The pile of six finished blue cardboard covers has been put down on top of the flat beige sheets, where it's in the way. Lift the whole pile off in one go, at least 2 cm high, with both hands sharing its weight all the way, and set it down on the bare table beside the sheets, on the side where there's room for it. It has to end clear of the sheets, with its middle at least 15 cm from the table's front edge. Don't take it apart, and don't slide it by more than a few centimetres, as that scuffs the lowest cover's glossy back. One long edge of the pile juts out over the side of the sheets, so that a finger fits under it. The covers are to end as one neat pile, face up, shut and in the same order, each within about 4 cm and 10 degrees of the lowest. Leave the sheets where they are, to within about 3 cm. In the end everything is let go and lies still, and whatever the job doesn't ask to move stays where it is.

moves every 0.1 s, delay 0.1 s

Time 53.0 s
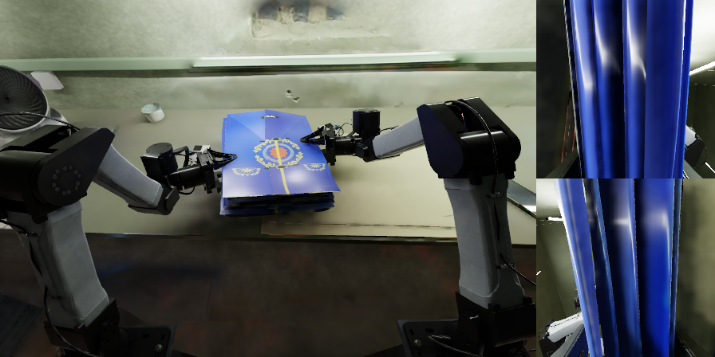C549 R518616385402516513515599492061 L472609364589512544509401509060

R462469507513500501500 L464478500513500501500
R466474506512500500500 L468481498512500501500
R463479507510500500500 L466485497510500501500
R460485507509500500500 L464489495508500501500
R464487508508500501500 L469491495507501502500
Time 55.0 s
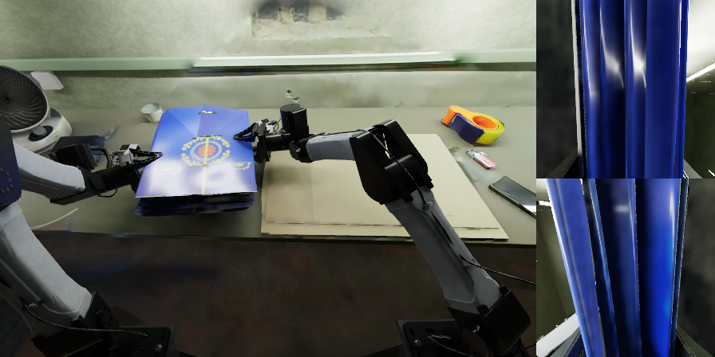C549 R470613386401515507514599497061 L423607364585510551509401505060

R486495511510504500500 L490496496510505500500
R487498510510504500500 L491499496509505500500
R488500510510504499500 L492502496510505499500
R488503511511504499500 L493505496511505499500
R489504512512504499500 L493506497511504498500
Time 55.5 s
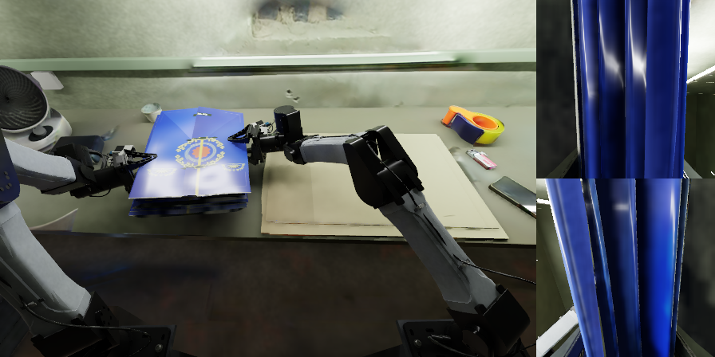C549 R466615385401514506514599496061 L420608363585513550511401507060

R490506512512505500500 L494508498512504499500
R492506512511505500500 L496508498511504498500
R493505513511505500500 L496506499511503498500
R494502513511506500500 L497504499512503498500
R495501513511506500500 L498502499511502497500
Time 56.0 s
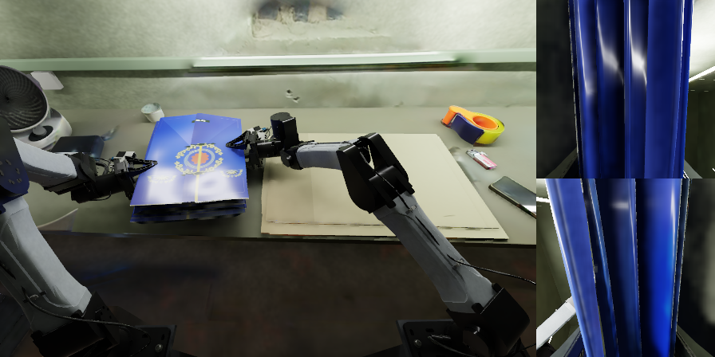C549 R464620385401515505514599496061 L418614363586514548512401507060

R496501513511506500500 L499502500511502497500
R496499513510506499500 L499500500510501496500
R496499513509506499500 L499499500509501496500
R496499513509506500500 L499499500509501496500
R496499513509506500500 L500499499508501496500
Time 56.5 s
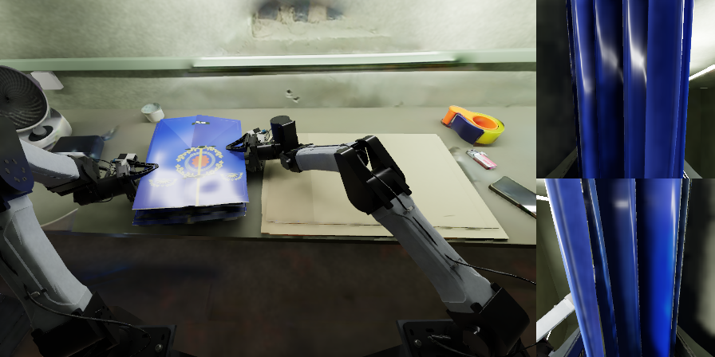C549 R463623385401514505514599499061 L418616363587513548513401504060

R497498513508506499500 L500498499508501496500
R497496513508506499500 L500496499508501496500
R497495513508506499500 L500496499508501496500
R497495513508506499500 L500496499508501496500
R497495513508506500500 L500495499507501496500
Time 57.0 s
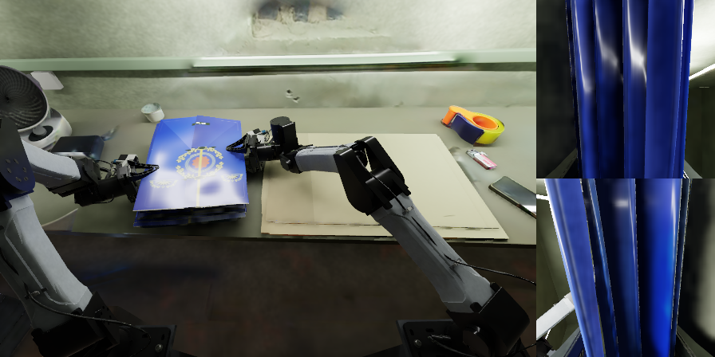C549 R463623385401514505514599500061 L418617363587513548513401502060

R498496512506506500500 L500494499506501496500
R499497512504506500500 L502494500504501496500
R500498511503506499500 L502493500502501496500
R500499509501505499500 L503493499501501495500
R501499508501505499500 L503494499501501495500
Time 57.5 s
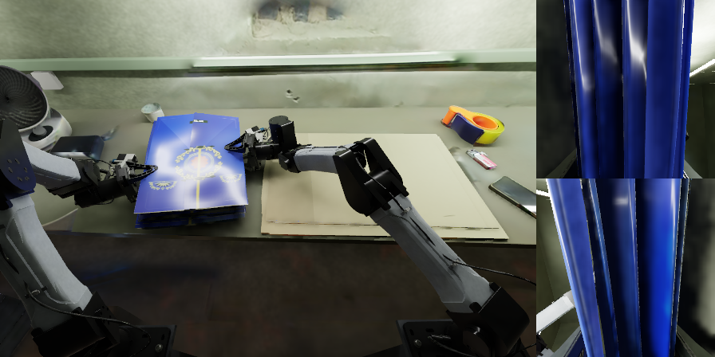C549 R462622386401513506514599506061 L417618363587511549514401497060

R501500508500505500500 L503494499500501495500
R501500508500505500500 L503494499500501495500
R501500507500505500500 L503494498500501495500
R501500507500505500500 L503493498500501495500
R502500507499504500500 L503494498500501495500
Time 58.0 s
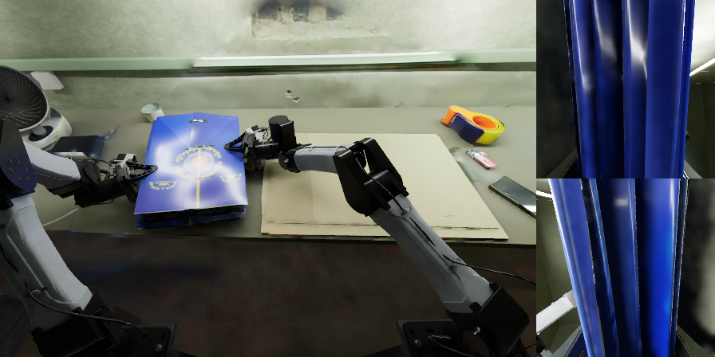C549 R462622386401513507514599506061 L417618363587511548514401496060

R502501506499504499500 L503494499500501495500
R502501506499504499500 L503494499500500495500
R502500506499504500500 L504494499500500495500
R502500506499503500500 L504494498499500495500
R503501504 L505494496498501494500
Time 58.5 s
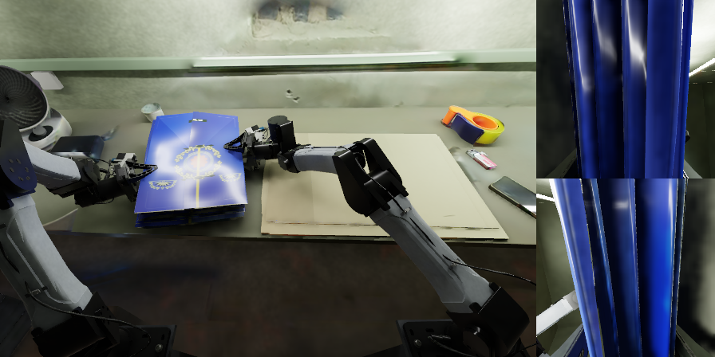C549 R462622387401514509514599507061 L416618364587510549514401496060

R503500503 L505493495498501495500
R503499503 L504492496500501495500
R503499502 L503492497501501496500
R503499502 L503492498501501496500
R503499501 L502491499502501496500
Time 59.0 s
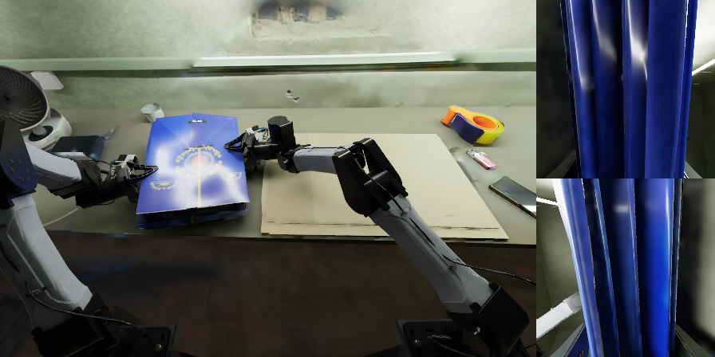C549 R462623388402514511515599506061 L417618363587510548513401498060

R502499501 L501491500503500497500
R502499501 L500491501503500497500
R502499501 L500491500502500497500
R502499501 L500491500502500497500
R502499500 L500492500503500497500
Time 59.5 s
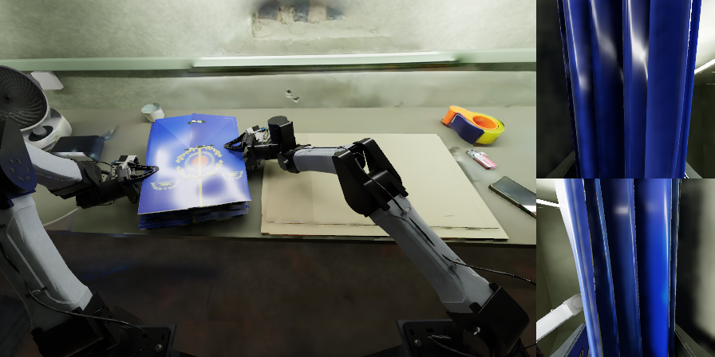C549 R462623388402514511515599505061 L418618362587510548512401499060

R502499500 L500492501503500497500
L500492500503500497500
L499493500502500496500
L499493500502500496500
L499493500502500496500
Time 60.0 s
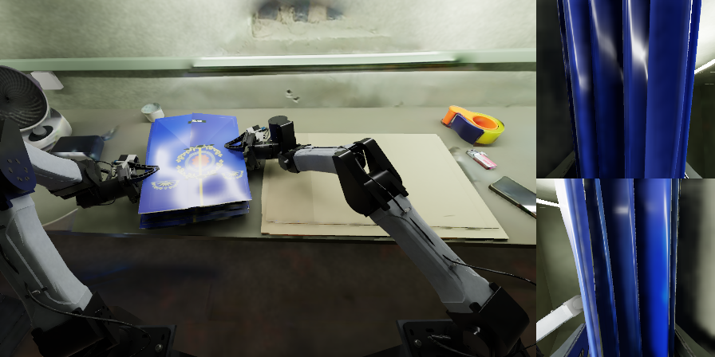C549 R462622388402514511514599505061 L418618363587511548513401499060

L499493500502500496500
L499493500502500496500
L499493500502500496500
L499492500502501496500
L499492499502501496500
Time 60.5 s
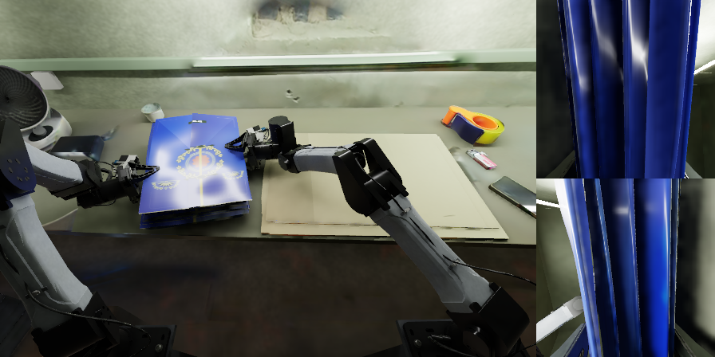C549 R462623388402514511515599505061 L418618363587511548513401499060

L498492500504501497500
R499497501 L497491503505500497500
R499497501 L497492503505500497500
R499497501 L498492502504500496500
R500498501 L498493502504500496500
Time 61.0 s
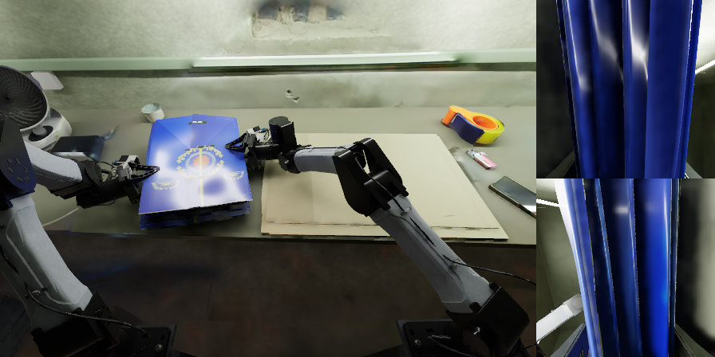C549 R462623388402514510514599504061 L418618362587511548513401500060

R500498501 L498493501503500496500
R499498501 L499493500503500496500
R500498501 L499493500503500496500
R500498501 L499493500502501496500
R499498501 L500493498502501495500
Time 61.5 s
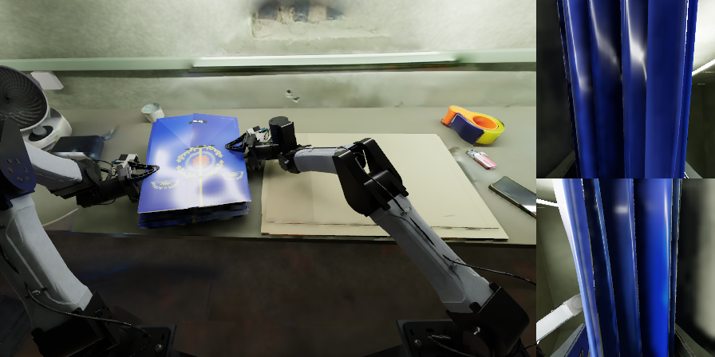C549 R462623388402514510514599504061 L418618363587511548514401498060

R500498501 L500493499502501496500
R500498501 L500494500503500495500
L500495500502500495500
L501495499501500495500
L502495497500501494500
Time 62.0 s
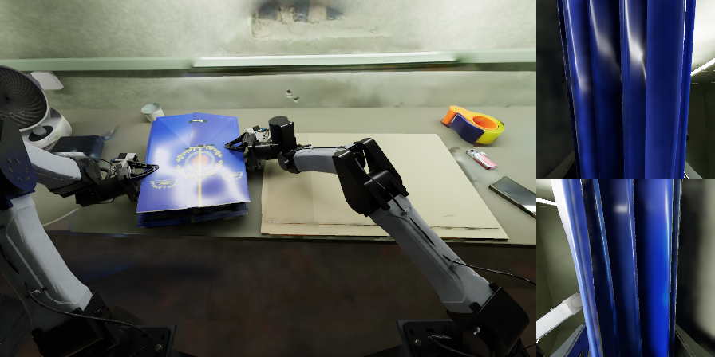C549 R462623388402514511514599505061 L417617363587511548515401497060

L502495496500501494500
L502495496500501495500
R500497502 L502493498501501495500
R501497503 L502493500502501495500
R501497503 L502493501502501495500
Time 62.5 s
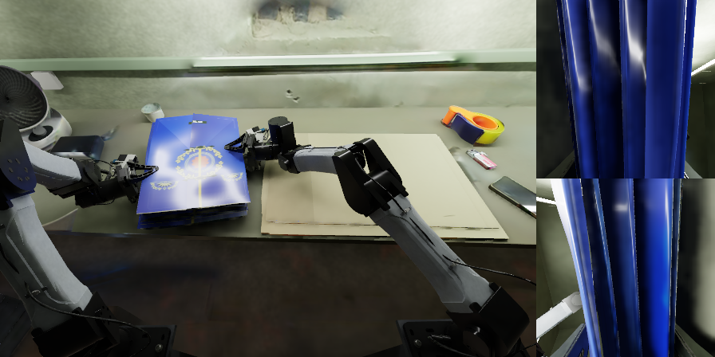C549 R462623387401514510515599505061 L418618362587511548514401498060

R501497503 L502492500501500495500
R501497503 L502492500501500495500
R501497502 L502492500501500495500
R501498501 L502493497500501495500
L503493496500501495500
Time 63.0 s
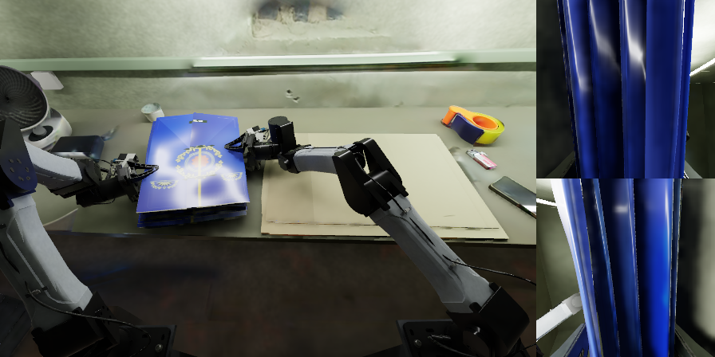C549 R462623388402514511515599505061 L417618363587511548514401497060

L502492497501501496500
L501492500502500496500
L501492501502500496500
L501492500501500496500
L501492498501500496500
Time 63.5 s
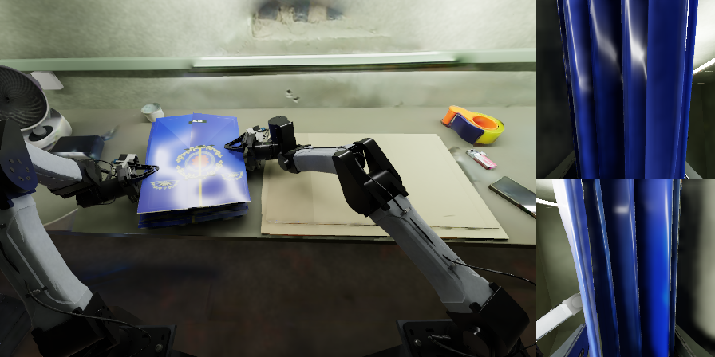C549 R462623388402514511515599505061 L418618363587510548513401497060

L501492497501500496500
L501492497501501496500
L501492498501501496500
L501492499502501497500
L499492502504500497500
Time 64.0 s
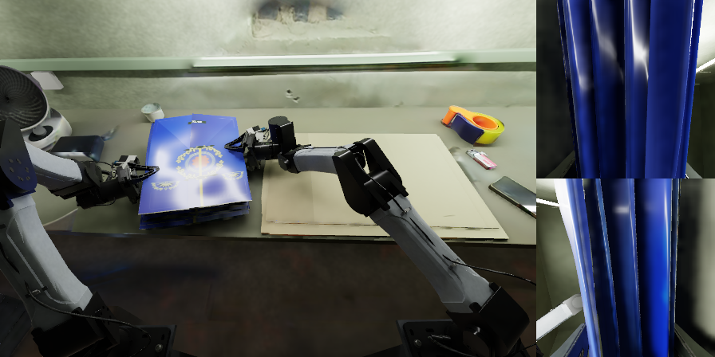C549 R462623388402514511515599505061 L418618362587510548512401499060

L499492503504500498500
L499492503503500497500
L499493501503500497500
L500493500503500497500
L500493500503500497500
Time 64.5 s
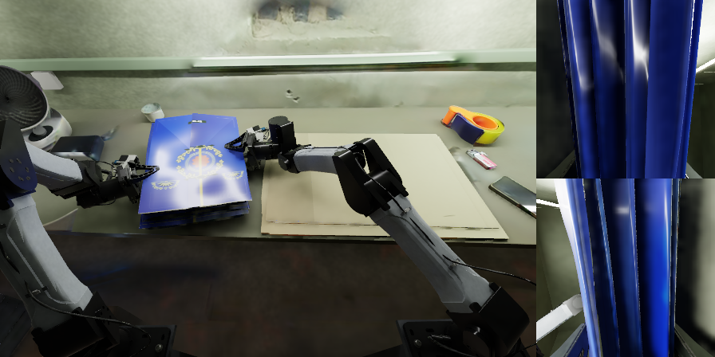C549 R462623388402514511515599505061 L418618363587510548512401499060

L500493499502500497500
L501493498502501497500
L501493498502501497500
L500493499503501497500
L500494501503500497500
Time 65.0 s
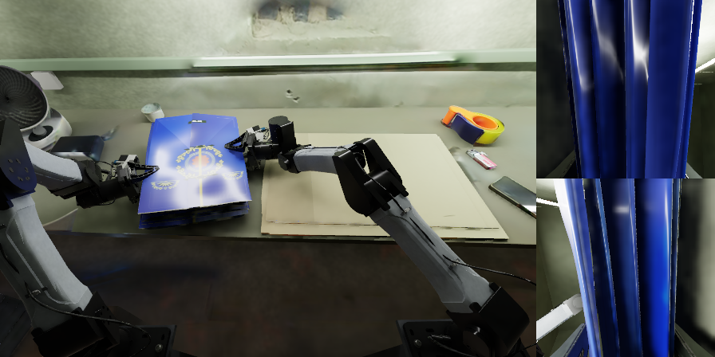C549 R462623388401514510514599505061 L418618362587510548512401499060

L500494502503500498500
L500494502502500497500
L501494499501501497500
L502495498501501497500
L501494499502501497500
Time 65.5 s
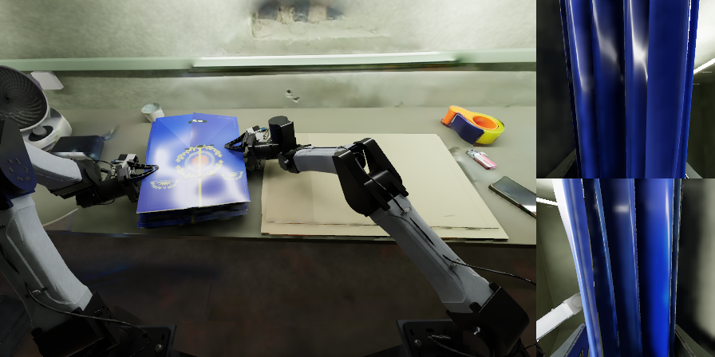C549 R462623388401514510514599505061 L418618363587510548512401498060

L500494501503501497500
R500500502 L500494502503500497500
R500500502 L500495502503500497500
R500501502 L501495501502500496500
L501496499501500496500
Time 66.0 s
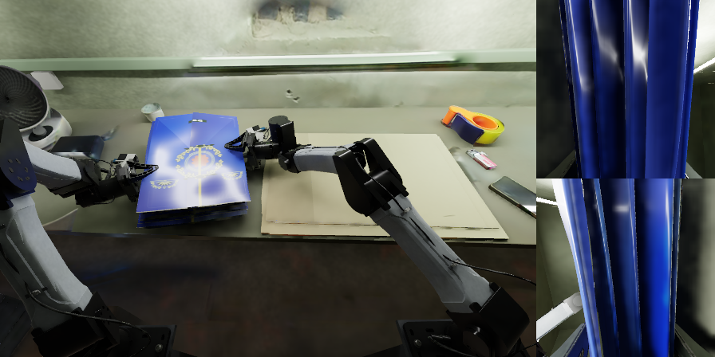C549 R462622388401514510514599505061 L418617363587510548513401498060

R500502500 L502496497501501496500
L502496496501501496500
L502496497501501497500
L501496499502500497500
L501495500502500497500
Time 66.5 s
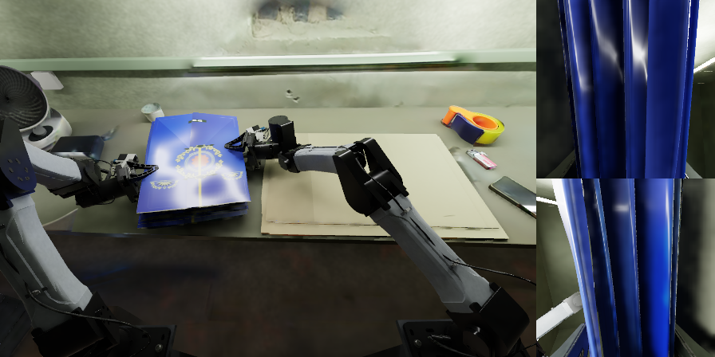C549 R462622387401514510514599505061 L418617363587510548513401498060

L501495500501500496500
L501495499500501496500
L501495498500501497500
L501494499501501497500
L500494502502500498500
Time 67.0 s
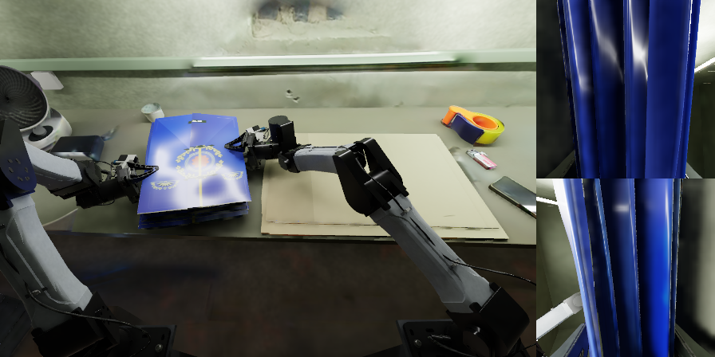C549 R462622387401514510515599505061 L418618362587510548512401498060

L499494502503500497500
L500495501502500497500
L501495499501500497500
L501495499501500497500
L501495498501500497500
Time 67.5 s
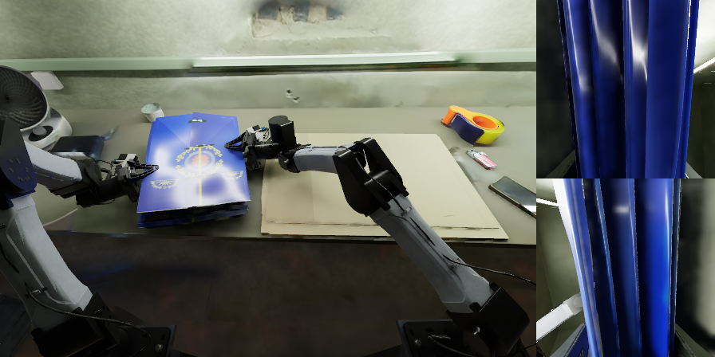C549 R462622388402514511515599505061 L418617363587510548512401498060

L501495498501500497500
L501495498501501497500
L501494498501501497500
L501494499
L500494501502501498500
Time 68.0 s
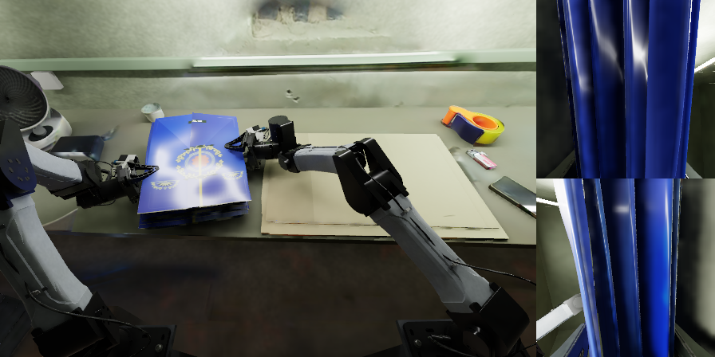C549 R462622388402514510515599505061 L418618362587509548512401498060

L499494502502500498500
L499494502503500498500
L500495502502500497500
L500495501502500497500
L500495499501500497500
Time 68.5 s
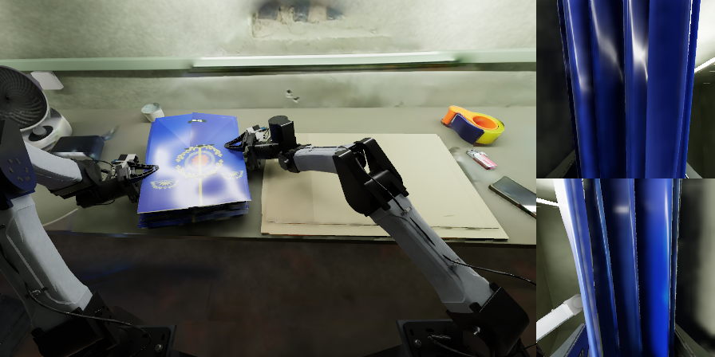C549 R462622388402514511514599505061 L418617363587509548512401498060

L501495498501500497500
L501495498501501497500
L501496498501501497500
R499503499500499498500 L501498499499501500514
R499505500501500496500 L501500502497502503506
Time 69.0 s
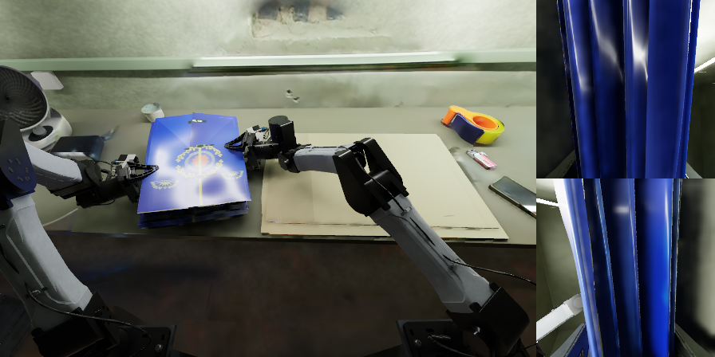C549 R462623388402514510515599504061 L418617362587510548511401499066

R498505501502501495500 L502503504496501507508
R498505502505501494500 L502507507498501511500
R497508501507500492500 L503511507494500511509
R497508500509500492500 L504513504489499512506
R496509499510499492500 L503515504487499513507
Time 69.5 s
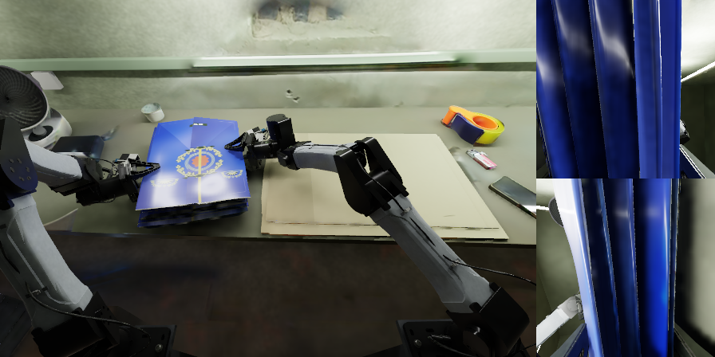C549 R462624388403521510521598499061 L419618363587515547515401503080

R495510498510499492500 L502515504486499514500
R495509498510499494500 L497514504489499515500
R495509498509500496500 L493512504491499515500
R496509499508500496500 L491509505494499515500
R496509500508500496500 L489509505495499515500
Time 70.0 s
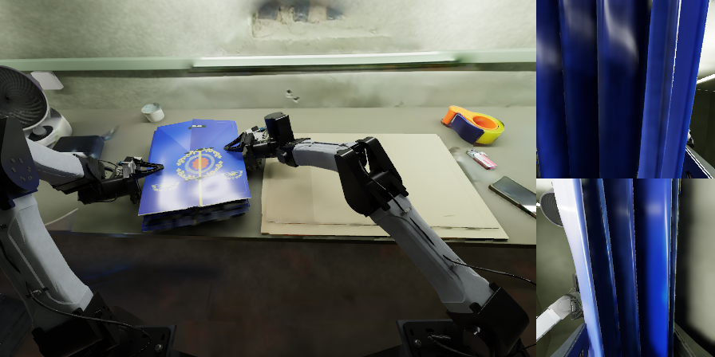C549 R462625387403524509524597501061 L420621363587522545519403512084

R497508500508500496500 L486508505496499515500
R497509500508500497500 L483508505496499515500
R497509500508500497500 L484509505496499515500
R499509501507500497500 L487509505497499513500
R500509501506500497500 L488509504496499512500
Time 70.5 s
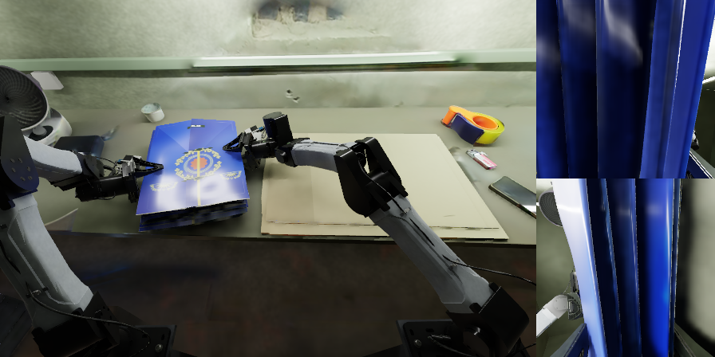C549 R461624387404525510525597503061 L419621363586526544523404513085

R501509500505500498500 L489508504496499511500
R501509500503500498500 L489508504495499510500
R501509500 L489508505495499510500
R502509500 L490508504496498509500
R502508500 L492509502496498507500
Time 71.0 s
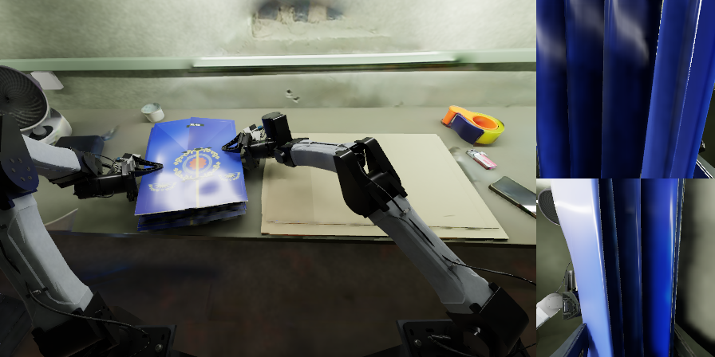C549 R460625388404526511526596508062 L418621364585530543528405513085

R502508500 L494508500496498505500
R503508500 L495506500497499504500
R504508501 L496504500498499503500
R505508502 L497502500
R505508502 L498502499
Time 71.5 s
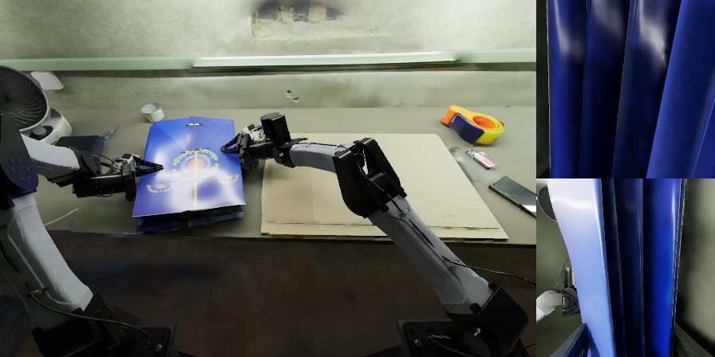C549 R460625387404526510527596510062 L417623364583534543531406516085

R504507502 L498501499
R504507502
R503506501
R502505500
R502505501
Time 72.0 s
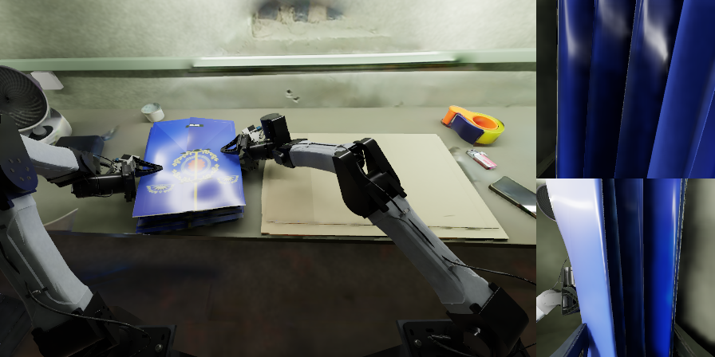C549 R460626386404526510527596508062 L416623364583536543532407517085

R501503501
R501502501
R501502502
R501502501
R501502502
R501502501
R501501501
R501501501
R501502501
R501501501
R501501501
R501502501
hold
L497500499501500499495
L493501498501500497495
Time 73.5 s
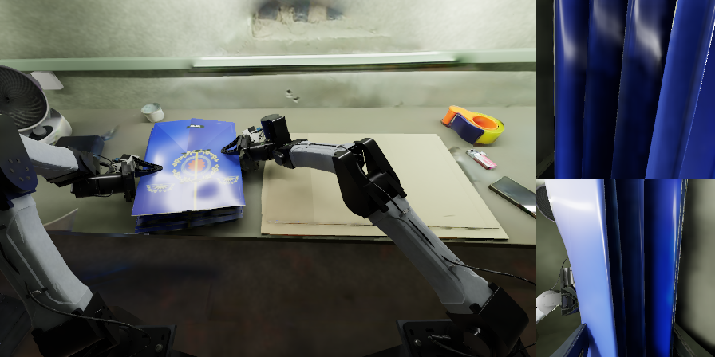C549 R460626386404526510527596507062 L416623364583536543532407516084

L490504498502500496494
R501501502 L487509499503500496494
R499499503501503497514 L489512501503500497494
R497496503500506495514 L493515500501500497494
R497496505497507494522 L496518499499500499494
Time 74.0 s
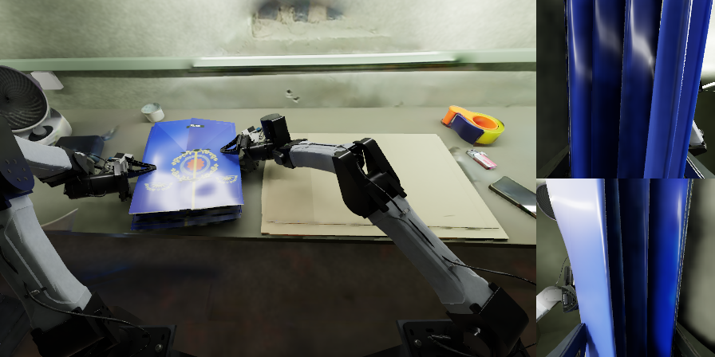C549 R459625386404527509528596508073 L412618364584529546528404510074

R498498507493507494515 L501524496495501500494
R504498510491506495511 L502526496494501500494
R511499513490506497505 L502527496494501500494
R519500517490506497500 L502525496494501501494
R526501520491505497500 L501521496494501501494
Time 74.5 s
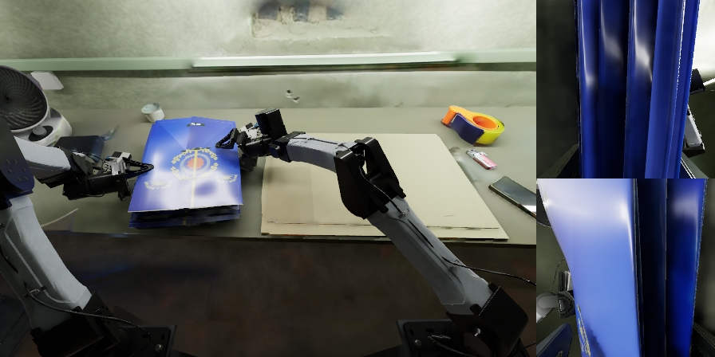C549 R459624387407534512535594505090 L412620364585527546525404509066

R531500522492505497500 L501517496494501503494
R532500522492505496500 L500515496494501503494
R529497518492504497500 L500513496494501504495
R525493514494503498500 L501512496494501503495
R526484510494503500500 L502509497494500505514
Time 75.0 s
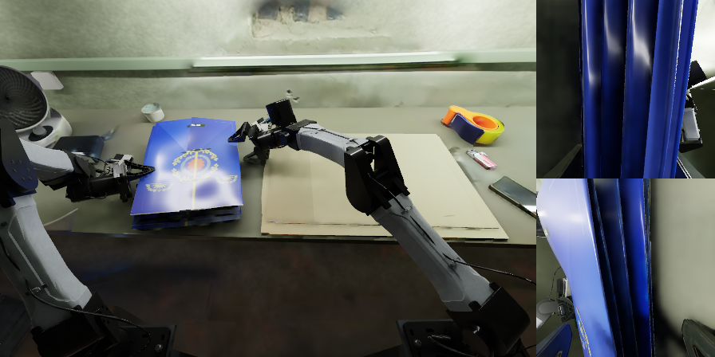C549 R470624394410542513543590501091 L412621364585525546524403508063

R528475508494503501500 L503506498493500507513
R530463504494504502500 L503500498493500506521
R531451501494504503500 L504488500498500504515
R521450499495503504500 L503490500499500504508
R507450498497501505500 L495494498499500505500
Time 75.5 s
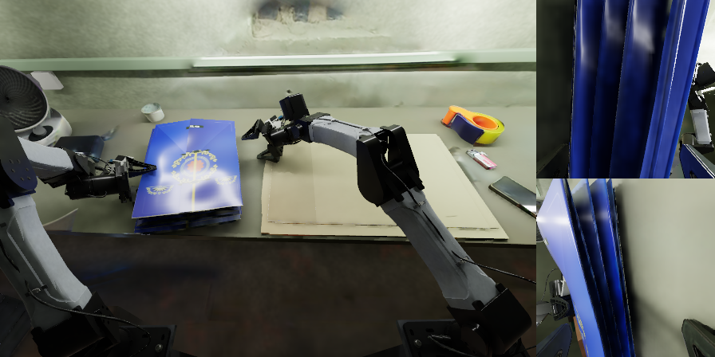C549 R482624396413547514547588496091 L412623364583535544530406517089

R497450497498500507500 L488493497499500506500
R495450497498500508500 L478491496500501507500
R495450497498500508500 L469489496503501506500
R495450497498500508500 L464481496507500504500
R495451498499501507500 L468475497511500502500
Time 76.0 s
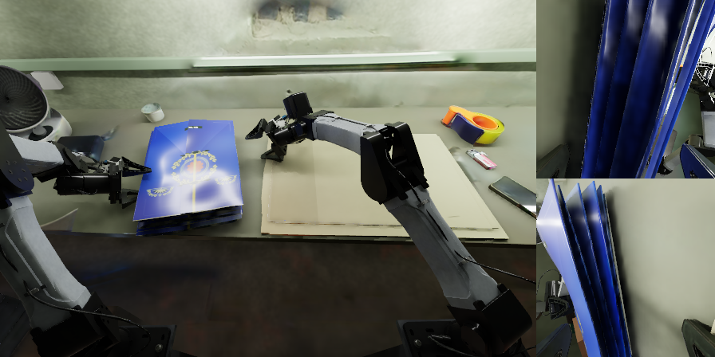C549 R483624395413548513548588496091 L406623360581545538536411528089

R494452499500500508500 L476472500513501501500
R494456498500500507500 L483473502513501500500
R495469498500499505500 L488475502512501500500
R496485499500499503500 L491476503512500499500
R497496499 L492478504511500499500
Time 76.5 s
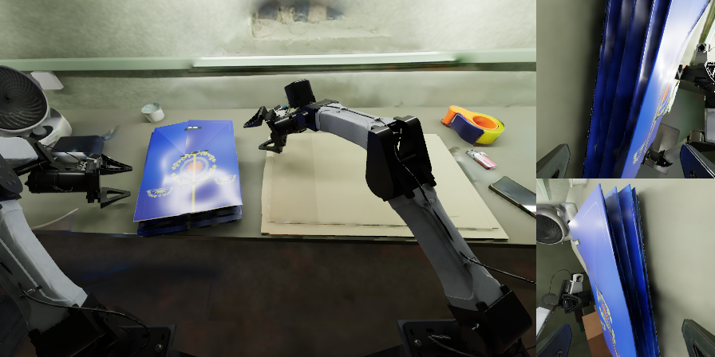C549 R482612395411543514543590495091 L398617357580546538538412527089

R498501499 L493479504511499498500
R498502500 L493480505510499498500
R499502500 L494480505510499498500
R499502500 L493480506510498498500
R499503500 L494481506509498498500
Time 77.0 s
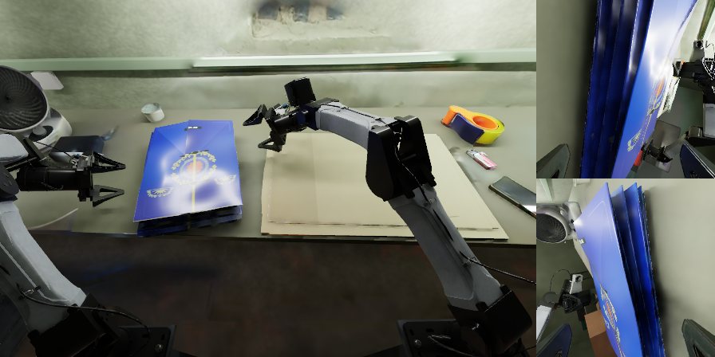C549 R482611395411543513542590494091 L395613355581546537539411525089

R499503500 L495484506509498498500
R499503500 L497486507509498498500
R500505500 L498487507509498498500
R501505500 L498487507508498498500
R500505500 L499487507508498497500
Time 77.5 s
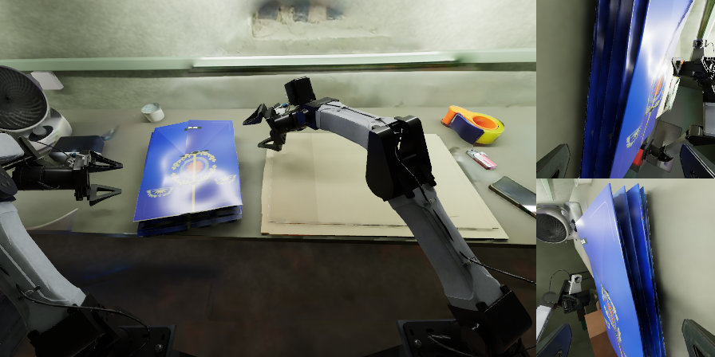C549 R482611395410542514542591495091 L394612355580546537540411524089

R500505500 L499486507509498497500
R500505500 L499487507508498497500
R500505500 L499488507507497497500
R501505500 L500490506505498497500
R501505500 L500492504503498498500
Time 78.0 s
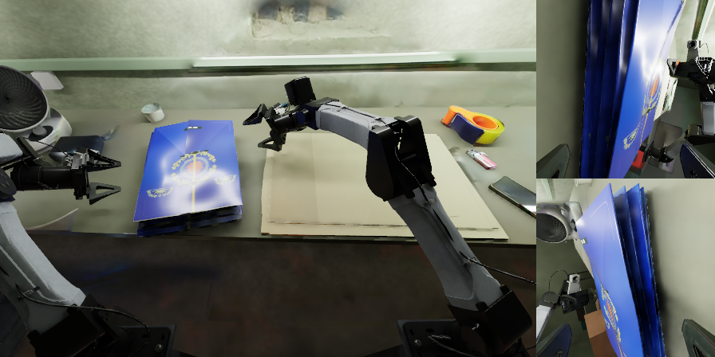C549 R482611395410542514542591495091 L394610356581543541538410520089

R500505500 L500495502
R500505500 L500497501
R500504500 L500498500
R501504500
R500504500
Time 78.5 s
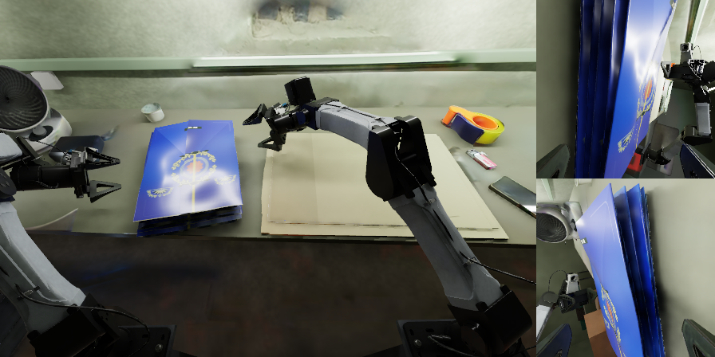C549 R482611395410542514542591495091 L394609357581541542536409519089

R500505500
R500504500
R501504500
R501504500
R500504500
R500504500
R500504500
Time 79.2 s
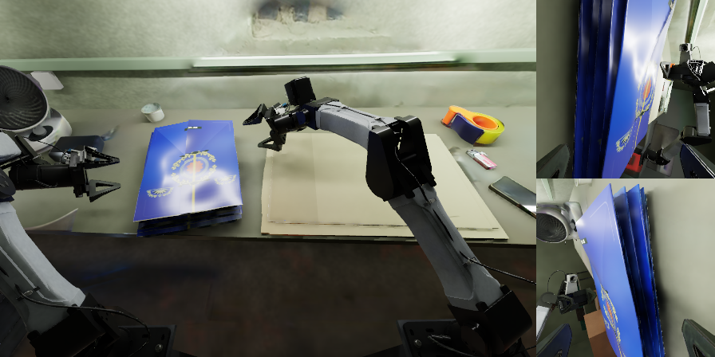C549 R482611395410542514542591495091 L394609357581541542536409519089

R500503500 L500502499
L501502499
L500502499
hold
hold
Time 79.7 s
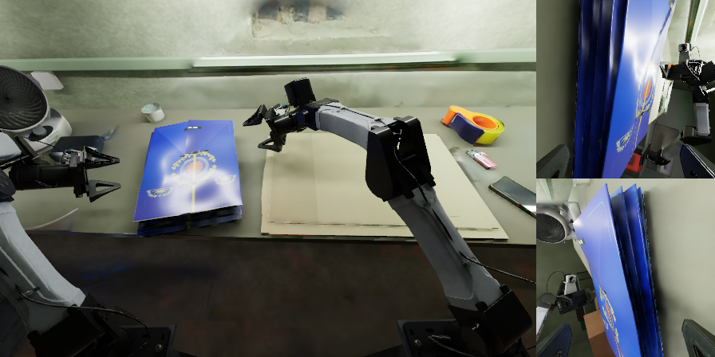C549 R482612395411543514542590495091 L394609357581541542536409519089

hold
hold
hold
hold
hold
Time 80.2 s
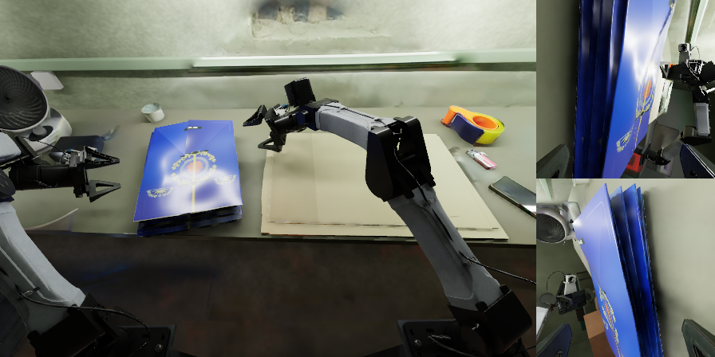C549 R482612395411543513542590495091 L394609357581541542537409519089

hold
hold
hold
hold
hold
